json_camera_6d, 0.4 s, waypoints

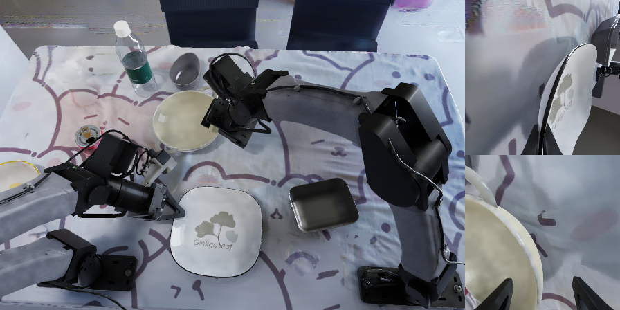R -27 -60 786, -33 18 93, 85 49 20, 65. L -116 124 704, 76 38 53, 62 -20 -76, 5. Camera 720, -2 -46 -89
{"right": {"position": [-0.027, -0.060, 0.786], "rotation": [0.413, -0.854, 0.316, 0.850, 0.486, 0.204], "gripper": 0.065}, "left": {"position": [-0.116, 0.124, 0.704], "rotation": [0.181, -0.904, 0.387, 0.625, -0.198, -0.755], "gripper": 0.005}}

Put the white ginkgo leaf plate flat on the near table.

{"right": {"position": [-0.034, -0.063, 0.798], "rotation": [0.414, -0.856, 0.311, 0.844, 0.489, 0.222], "gripper": 0.062}, "left": {"position": [-0.112, 0.128, 0.708], "rotation": [0.190, -0.908, 0.374, 0.583, -0.202, -0.787], "gripper": 0.000}}
